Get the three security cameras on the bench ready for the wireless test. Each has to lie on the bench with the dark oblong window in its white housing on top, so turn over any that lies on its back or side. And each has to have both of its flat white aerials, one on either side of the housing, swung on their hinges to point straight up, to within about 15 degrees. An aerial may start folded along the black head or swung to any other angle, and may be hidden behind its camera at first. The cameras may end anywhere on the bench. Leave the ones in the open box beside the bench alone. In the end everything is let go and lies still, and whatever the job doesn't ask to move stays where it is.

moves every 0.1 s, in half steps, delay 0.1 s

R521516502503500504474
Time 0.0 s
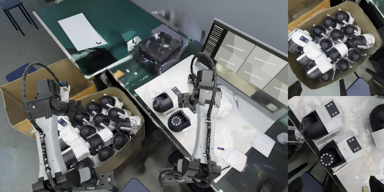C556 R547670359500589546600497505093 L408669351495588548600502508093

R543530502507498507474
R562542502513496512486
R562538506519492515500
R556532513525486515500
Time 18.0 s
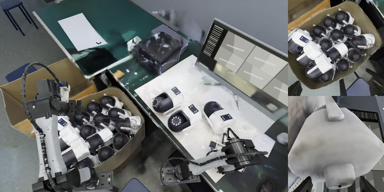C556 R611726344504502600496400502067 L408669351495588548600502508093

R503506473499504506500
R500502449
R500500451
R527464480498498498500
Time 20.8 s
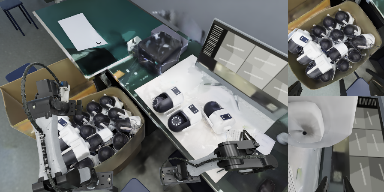C556 R629714339508506600500400506020 L408669351495588548600502508093

R551506541486512552500
R550508545483514558500
R546508556478516564500
R540506559476518564500
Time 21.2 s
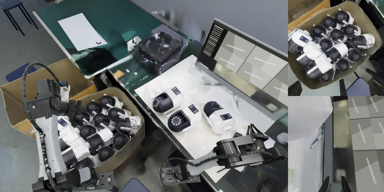C556 R638709347510512599516402510017 L408669351495588548600502508093

R528514558472520565500
R521520553470522565500
R512522551468522564500
R508524549465522562500
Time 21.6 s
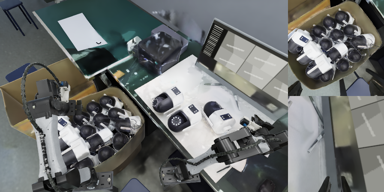C556 R644705358512525596539410519017 L408669351495588548600502508093

R499530545463522560500
R493538544461522559500
R484554540459524559500
R479564537457524560500
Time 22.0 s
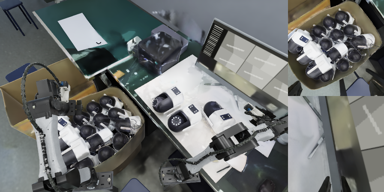C556 R645700368514541590558423526017 L408669351495588548600502508093

R472568532454524556500
R469566529451524553500
R462566524449524549500
R457570521448524545500
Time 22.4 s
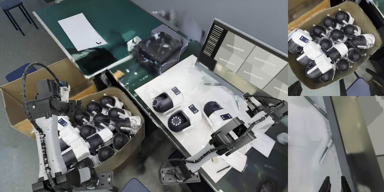C556 R642701375512556582572439531017 L408669351495588548600502508093

R450574516445524542500
R445578513443524540500
R443580509440526535500
R440580506439526531500
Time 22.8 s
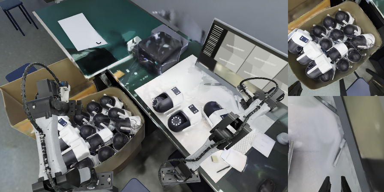C556 R635704383509576565584459535017 L408669351495588548600502508093

R435584501438524525500
R434584499437524521500
R438584494438522516500
R445580491443520511500
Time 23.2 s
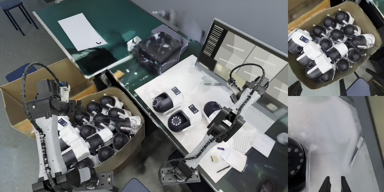C556 R625710388508590544590475535017 L408669351495588548600502508093

R454574485449518508500
R471560477461514508500
R480552480466512505500
R482550483470508504500
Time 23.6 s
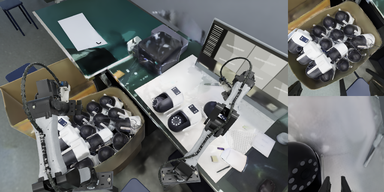C556 R618716390509596526593482533017 L408669351495588548600502508093

R484548489472506504500
R478550492474504503500
R478548492475504505500
R480546490475502505500
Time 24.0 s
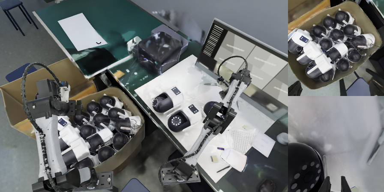C556 R616718390511598518594483531017 L408669351495588548600502508093

R482546491476502505500
R481546487476502505500
R485542485481502506500
R489538486483500505500
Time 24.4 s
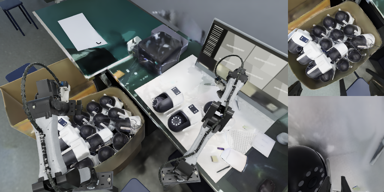C556 R615719391513598513594484531017 L408669351495588548600502508093

R493536485485500505500
R495534487487500505500
R493536487487498507500
R493536487487498507500
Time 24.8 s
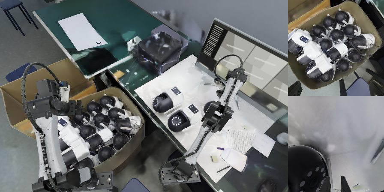C556 R615719391513598511594484530017 L408669351495588548600502508093

R494532489489498506500
R495520493493498504500
R497504496
hold
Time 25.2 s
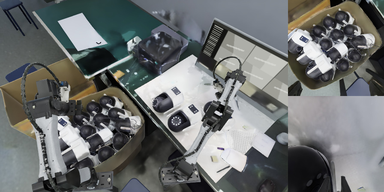C556 R614724389510599506594488531017 L408669351495588548600502508093

hold
hold
R500496502
hold
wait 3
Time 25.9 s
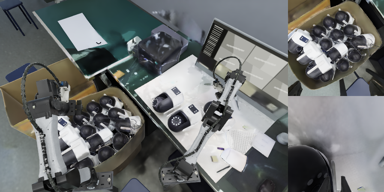C556 R614724389510599506594488531017 L408669351495588548600502508093

hold
R497512505500494500500
R495524507500488502500
R495524507500488502500
R497528505500492502500
R501526506
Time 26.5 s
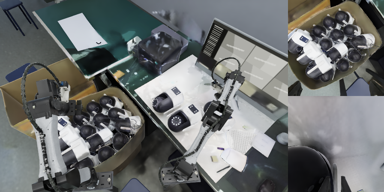C556 R613726389510599505593489535017 L408669351495588548600502508093

R501528504
R498526502
R496524501
R496524499
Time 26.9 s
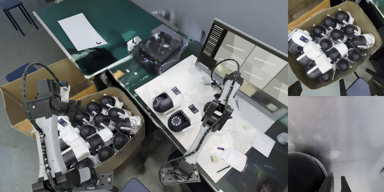C556 R614729391511599506592488537017 L408669351495588548600502508093

R495528497
R493526497
R491524496499502506500
R491524496499502506500
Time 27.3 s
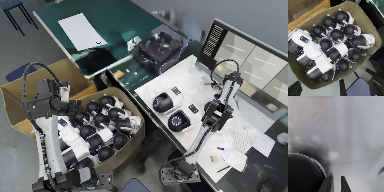C556 R615730391512599507592486537017 L408669351495588548600502508093

R491524494498502509500
R489522494498502509500
R489522494498502509500
R491522494498502509500
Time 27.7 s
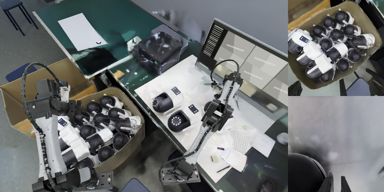C556 R615730391512599507592486537017 L408669351495588548600502508093

R489520494498502509500
R489520494498502509500
R489520494498502509500
R489518494498502509500
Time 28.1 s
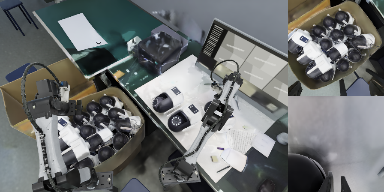C556 R615731391513599508592485537017 L408669351495588548600502508093

R489518494498502509500
R488518492498502509500
R487518495498502509500
R486518493498502509500
R486516493498502509500
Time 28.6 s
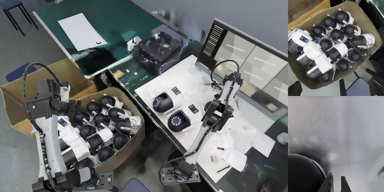C556 R615731392513599508592485537017 L408669351495588548600502508093

R486518493498502509500
R486518493496502509500
R486518493496502509500
R486498493496502511500
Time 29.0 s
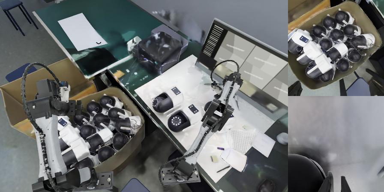C556 R615731392513599508592485537017 L408669351495588548600502508093

R484478491494502511500
R482476489494502511500
R482478489498502509500
R488482492
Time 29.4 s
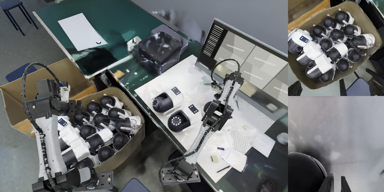C556 R614729391509599507592489538017 L408669351495588548600502508093

R493484493
R493482493
R493484493
R493484493
R493484493
R493484493
R493484493
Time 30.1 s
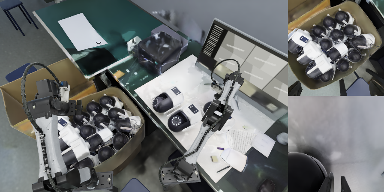C556 R613729391508599507592490537017 L408669351495588548600502508093

R495484493
R497484495
R502486498
R507486503
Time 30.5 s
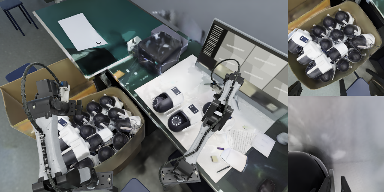C556 R612729390506600505593493537017 L408669351495588548600502508093

R507488507503500493500
R510492508503500493500
R510492508503500493500
R510492508503498493500
R510494508503498495500
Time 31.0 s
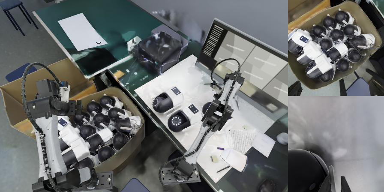C556 R612728389506600505593493536017 L408669351495588548600502508093

R507496507
R507498505
R505502503
R503502504
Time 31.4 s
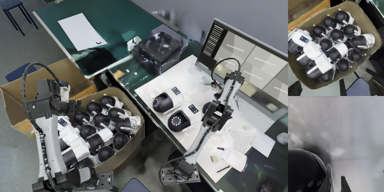C556 R612727390507600505593491536017 L408669351495588548600502508093

R503504504
R502504502
R500504500
R500504500
R500506500
R500506498
R500504498
R500504498
R485506497494490499500
R473508497489480496500
